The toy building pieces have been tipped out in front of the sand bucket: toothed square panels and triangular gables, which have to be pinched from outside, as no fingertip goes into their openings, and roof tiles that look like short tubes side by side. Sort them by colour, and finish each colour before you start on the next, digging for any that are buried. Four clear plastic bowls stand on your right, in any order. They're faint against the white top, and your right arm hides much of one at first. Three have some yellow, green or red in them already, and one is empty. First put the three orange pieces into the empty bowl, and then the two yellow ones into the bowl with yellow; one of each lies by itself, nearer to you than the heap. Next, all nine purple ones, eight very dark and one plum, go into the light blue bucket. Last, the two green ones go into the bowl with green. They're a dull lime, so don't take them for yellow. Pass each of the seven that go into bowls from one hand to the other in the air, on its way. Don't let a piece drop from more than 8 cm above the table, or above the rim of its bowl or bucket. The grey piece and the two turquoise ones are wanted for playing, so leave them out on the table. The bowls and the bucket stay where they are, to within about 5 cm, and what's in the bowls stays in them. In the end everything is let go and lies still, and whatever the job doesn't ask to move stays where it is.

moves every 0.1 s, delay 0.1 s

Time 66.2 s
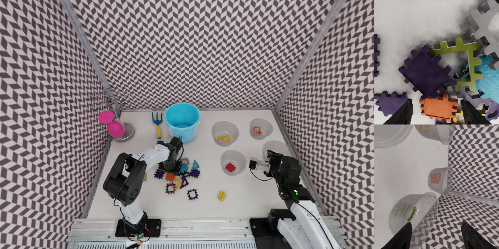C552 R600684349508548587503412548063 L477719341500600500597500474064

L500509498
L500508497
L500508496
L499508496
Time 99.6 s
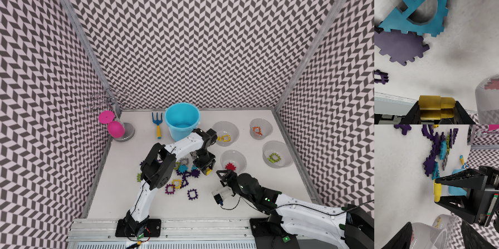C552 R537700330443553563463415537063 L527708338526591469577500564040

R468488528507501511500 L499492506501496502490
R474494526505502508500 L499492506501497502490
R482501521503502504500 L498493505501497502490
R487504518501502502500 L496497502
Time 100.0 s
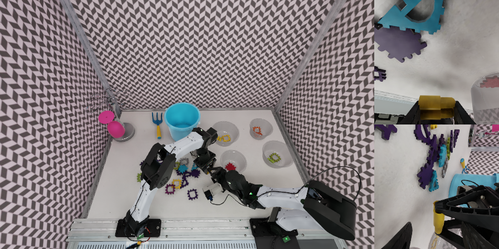C552 R529705336442551564464414536063 L528707339527591470575499566040

R491500512 L497499500
R493496507502500503500
R495493504502500504500
R495493503502500503500
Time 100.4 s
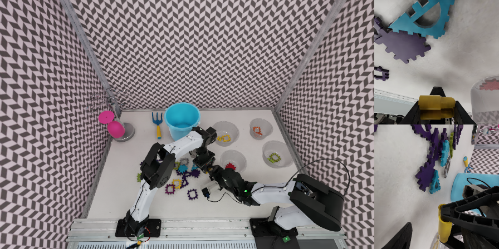C552 R527707339444552564464415538063 L526707339526592470574501567040

R495493503502500503500
R496493503502500503500
R496493504502500503500
R496493503502500503500
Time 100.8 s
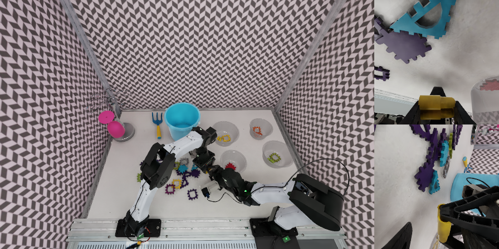C552 R527707339443551564464414537063 L526707339525592470574502568040

R497494502 L501498501
R497495502 L501498501
R498496501 L502499501
R499498501 L502499501
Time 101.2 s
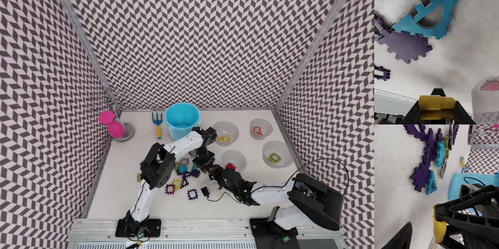C552 R526706340442550565466413536063 L526707339525592470574502568040

L502499501
L501499502
L501499502
L501499501
L502499501
L501499500
L501499500
hold
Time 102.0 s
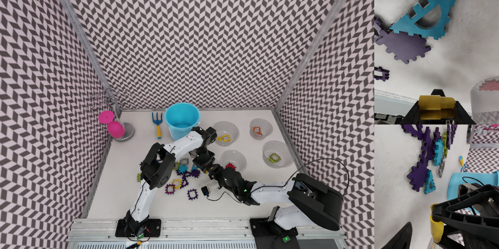C552 R526705340442549565467413536063 L526707339526592470574501568040

hold
R500500500500500500460
R500500500500500500460
R501504498499500499460
R503505497499500498476
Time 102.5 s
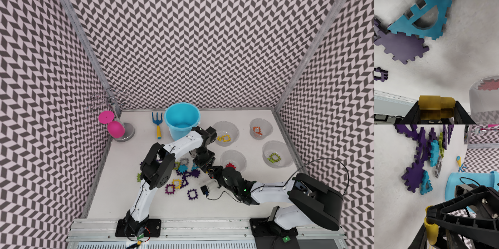C552 R526704341442548566468412535019 L527707340526592471574500568040

R501501498500500500487
R502502498500500499488
R502501498500500499488
R502502498
R501502498 L499499499499501500515
R501501499 L499499499499501500515
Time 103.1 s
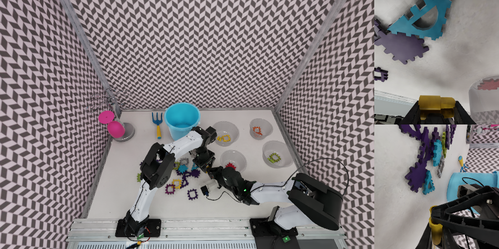C552 R526705341442549565467413536013 L527706340526592471573500568041

R502502499 L492488500500506500514
R503502499 L485478502501511501500
R519515484493500492490 L476476504509529497500
R535527468486500484490 L469481506516544493500
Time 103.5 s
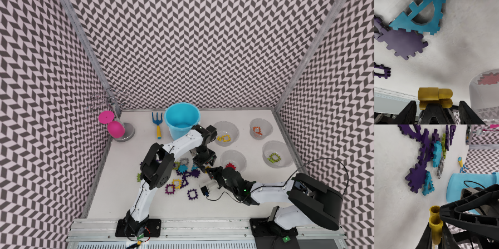C552 R526705340442549565467413536013 L527703340526592470578498563055

R554513456478500481490 L461491504520553492500
R567499450471501479490 L459498502521555492500
R566472473470505485490 L459503498521556494505
R559456495469509488490 L462506499521557494505
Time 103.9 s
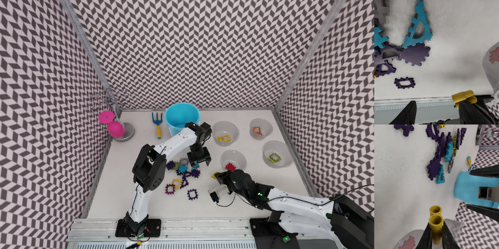C552 R538699331446559560460420544013 L517698339523594474596482521056

R547467529468514487490 L463506500521557494505
R533486549468515486490 L463505502521558494500
R527511557464515483490 L463505502520558495500
R526523556461516481490 L463505502520558495500
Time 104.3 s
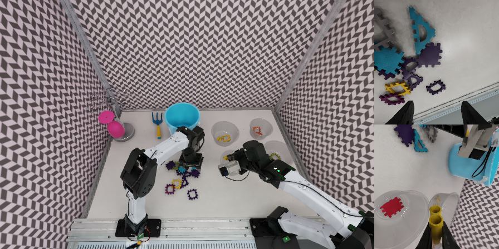C552 R550680349461573556466432566013 L506699336518596479591476467061

R526515551462516482490 L463505502519559497500
R525502550465516483490 L463505502518559498500
R521506558470517486490 L464505502518559499500
R520515562473517487490 L464505501517559499500
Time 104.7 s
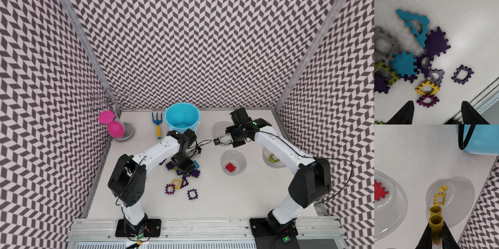C552 R554681376481591537471459586013 L496699334514598486559481422061

R514534553482513492490 L464505500516557500500
R508548543491509496490 L465505501516555500500
R507560515492505497490 L470505499513542501500
R504560508495504499490 L474506498509529501500
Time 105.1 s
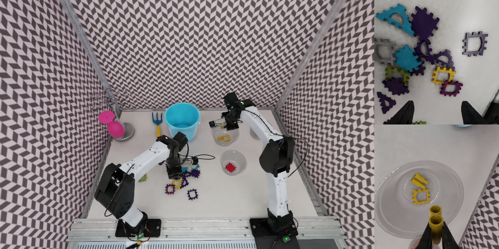C552 R555689399490595530479469592013 L485699332511599493513492401061

R505558498493503498490 L483505500506517501500
R507556490490503497490 L489505502504510502500
R507538492491503498490 L494505504503506502500
R507526493493503498490 L495505504502503502500
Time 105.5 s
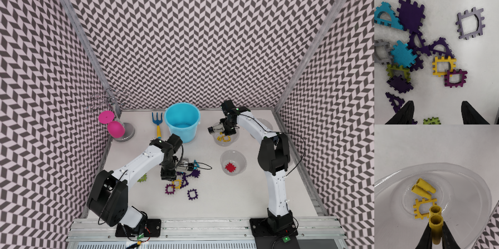C552 R555703398492596526479472594013 L481699331511599497495497400061

R506517494494503498490 L495505503
R506515493494502498490 L495505502
R507515491493502498520 L496504502
R508515491493503498520 L497503502
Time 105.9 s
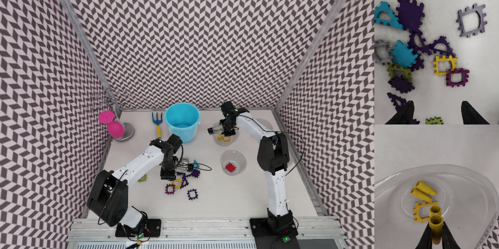C552 R555705399492596527479472594014 L481700331510599498493498400061

R509504482490502497516 L499502501
R511492473487502496500 L499501500
R511469474489501497500
R509448481493501498500
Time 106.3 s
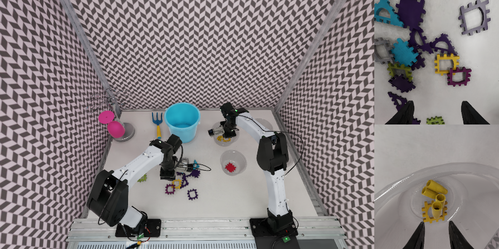C552 R557706395494598520480480596031 L480701332509600498493499400061

R504443494500501500500
R501447502504500501500
R502470499
R503487495
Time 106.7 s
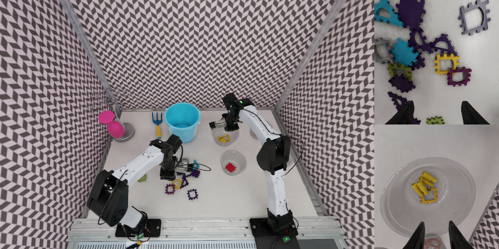C552 R556689396493597524480475595031 L480701332509600498493499400061

R504500493496500499500
R503502494496500499500
R503501496
R502499498
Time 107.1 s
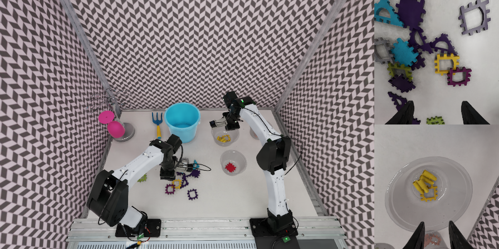C552 R557687395493597522480477595031 L480701332509600498493499400061

R502497499
R501497500
hold
hold
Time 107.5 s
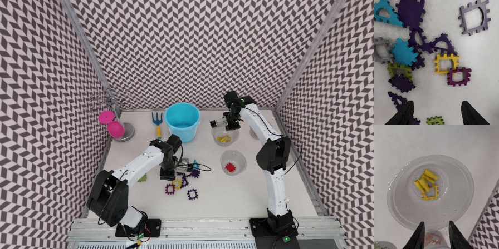C552 R557687395494597521481478596031 L480701332509600498493499400061

hold
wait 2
R508489508517504502509 L509508503502498497505
R517478516534507503509 L517515505505495494505
R538468491545511502520 L522529500505495493506
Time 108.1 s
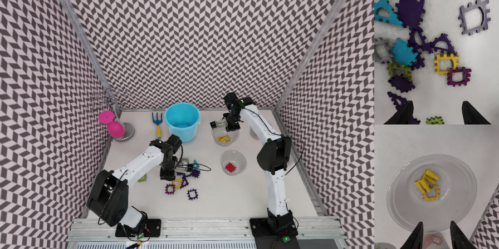C552 R559691393495598521481478596038 L480702332509600499493499400064

R550445478555514503516 L526537495504495493500
R556441463557513504516 L520536490501498495500
R557447457554512504508 L514532488498500498500
R556465452549510504505 L510521493
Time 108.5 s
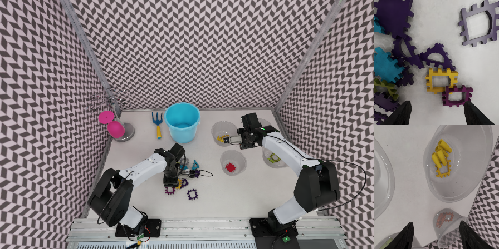C552 R576688374499584554490446584061 L483712328511599499496500400068

R556478445544508503500 L509511497
R551487450536508502500 L508504500
R545489458530509501500 L507503501
R524487481521505501500 L509508502501499497500
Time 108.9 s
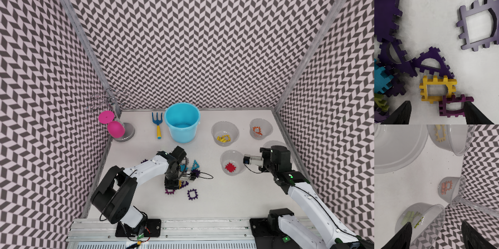C552 R596687352506561579502421561063 L484716327510599498496499400068

R508489495513500500500 L511513504502499496500
R497488505509497500500 L508518500501500498500
R496491506507497500500 L505519497499500499500
R497491505507498500500 L504513497
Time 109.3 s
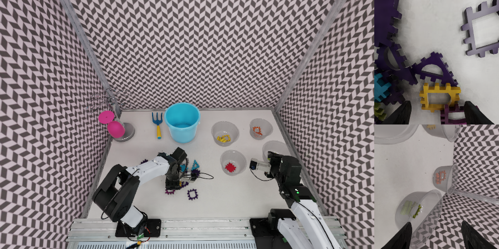C552 R601686347509553584504415553063 L485719327512599499496500400068

R498491505507499499500 L504507499
R499492504506500499500 L504503500
R500493503505500499500 L504502500
R500495502503500500500 L504502499
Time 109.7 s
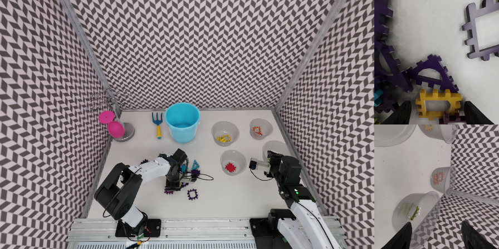C552 R601685348508550586504414550063 L485721327512599499496499400068

R500497501 L503502499
L503502499
L502502499
hold
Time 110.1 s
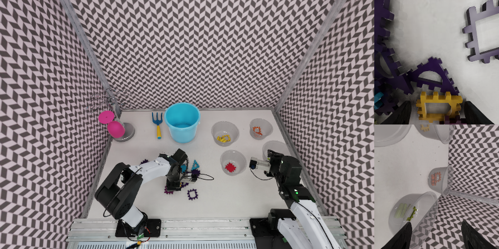C552 R601684349508548587504413548063 L486721327512599499496499400068

hold
hold
hold
L499500499500500501464
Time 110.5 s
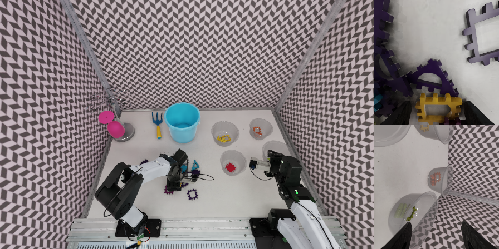C552 R601684349508548587504412548063 L486722327513599499496499400068

L499500499500500501464
L499500500500500500478
L499500500500500501485
L499500500500500501485
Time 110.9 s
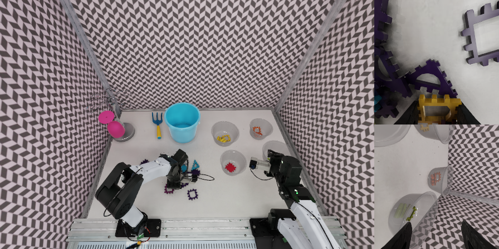C552 R601684349508548587504412548063 L486722326513599498496499400047

L499500501500500500485
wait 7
L499495498498500502490
L498491495496500503490
L499478496495496504490
L502465499495492503490
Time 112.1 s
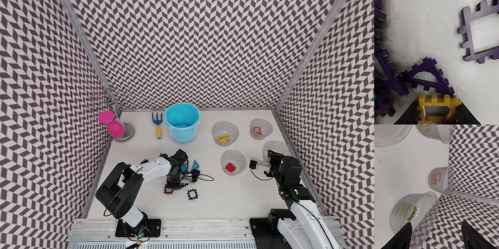C552 R601684349508549587504413549063 L486721325511599496496496400047

L514461506493476501490
L523462508490460500490
L530474508486449500490
L533486506483444501490
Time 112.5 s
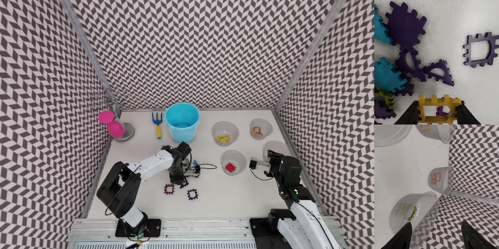C552 R601684349508549587504413549063 L491710329512599494518491402047

L532493503481442503490
L531493503481442503490
L531491504481442504490
L530491505481442506490
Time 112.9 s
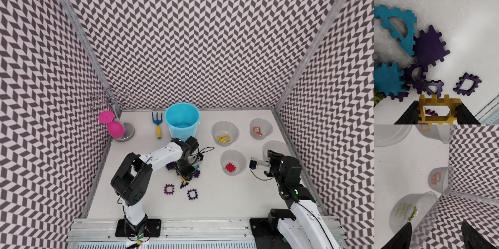C552 R601684349508549587504413549063 L500709332515598484565478428047

R482508487497490500500 L530492504480443508490
R464516475494479500500 L529492503479444509490
R444519462494467500500 L527492502478444511490
R434525453493461499500 L526492502478445512490
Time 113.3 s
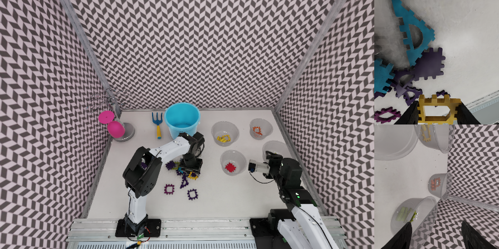C552 R595683346498547588499412547063 L510709335520595475593474476047

R431522454496460498500 L526493502477445513490
R432517458499462498500 L526493502476445513490
R430505471505469502500 L526494503476447513490
R428493482510474506500 L526494504477449512490
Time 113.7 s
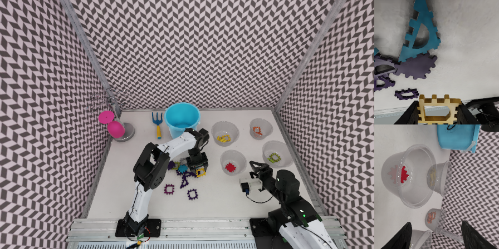C552 R572683332460544581481410540063 L518708338525591468594485530047

R424493502510486509500 L522495504483461509490
R423494520509497512500 L517496504488473507490
R428510528505501508500 L510496502492484504490
R436516528504501506500 L506496500495491503490
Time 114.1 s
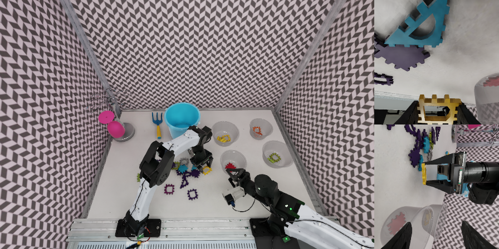C552 R544688327439544566471410533063 L525708340531588465578498562048

R455510527505502506500 L502497497496495502490
R466502525506501507500 L501497498498497502490
R472495525506500508500 L501497498
R477499525505501506500 L501497498
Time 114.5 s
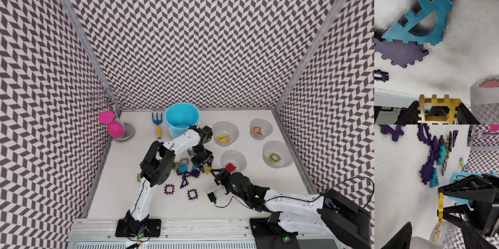C552 R531702333442551564465414536063 L526708340532588464575500566048

R484505520503501503500 L501498498
R489510516501501500500
R494504511
R496499507
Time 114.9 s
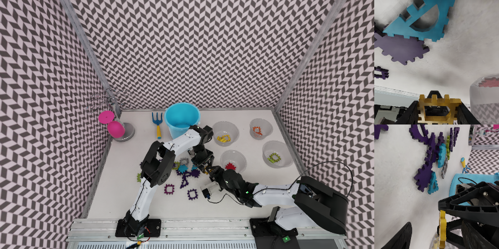C552 R527706338443551564465414537063 L526707340531588464574501567048

R498496505503500502500
R498497504
R499498503
R500499503
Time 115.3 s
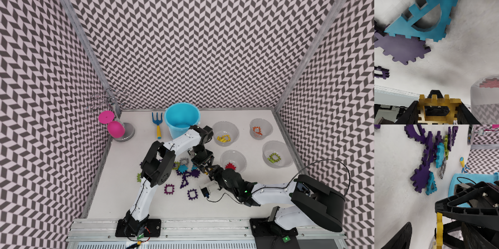C552 R526705339442550565467413537063 L526707340531588463574502567048

hold
hold
R501502500
R501502499
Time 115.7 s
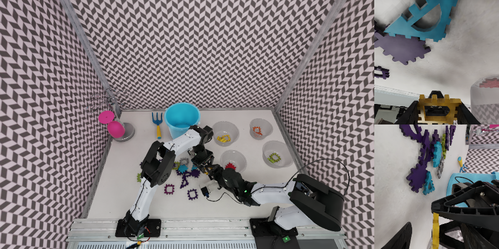C552 R526705340442548566467412535063 L526707340531588463574502567048

R501503499
R501503499
R501503499
R501502499
